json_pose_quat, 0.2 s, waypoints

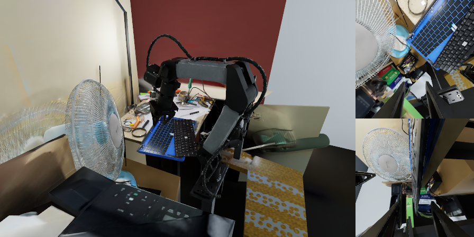R 114 155 -2, 76 63 -12, -5 -13 -99, 62. L 242 284 177, 27 3 -96, -55 -81 -18, 40. Camera -159 897 606, 40 -77 -49, -89 -46 0
{"right": {"position": [0.114, 0.155, -0.002], "rotation": [0.589, -0.689, 0.296, -0.302], "gripper": 0.062}, "left": {"position": [0.242, 0.284, 0.177], "rotation": [0.055, -0.944, 0.301, -0.126], "gripper": 0.040}}

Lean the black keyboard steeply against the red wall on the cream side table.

{"right": {"position": [0.129, 0.164, -0.002], "rotation": [0.589, -0.689, 0.292, -0.305], "gripper": 0.056}, "left": {"position": [0.249, 0.295, 0.208], "rotation": [0.030, -0.961, 0.229, -0.155], "gripper": 0.053}}
